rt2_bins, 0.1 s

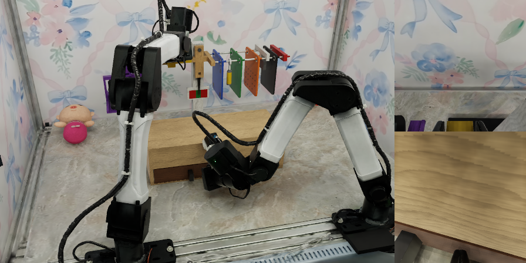R 267 63 34, 86 24 -44, 27 -96 1, 0. L 540 119 312, 92 0 -39, 0 -100 0, 24. Camera -658 297 701, 85 -19 -49, -21 -98 0

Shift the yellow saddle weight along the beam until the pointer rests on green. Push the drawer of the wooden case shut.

0 128 128 128 128 128 128 255 128 128 128 128 128 128 196
